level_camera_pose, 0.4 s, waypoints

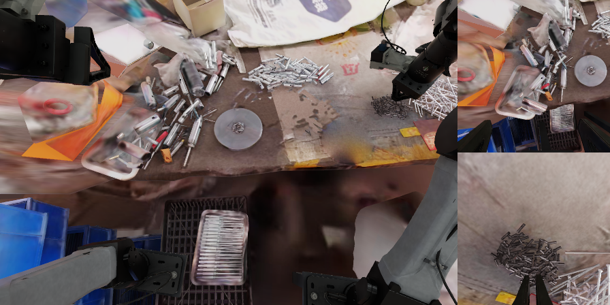R 407 503 377, 3 100 6, 74 -7 66, 8. L -244 244 255, 6 88 47, 99 1 -13, 92. Camera 545, -5 91 41, 100 6 0
R602626344503600506574493566008 L439561314506588547599501487092

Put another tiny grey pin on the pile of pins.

R589617341502600506564494577017
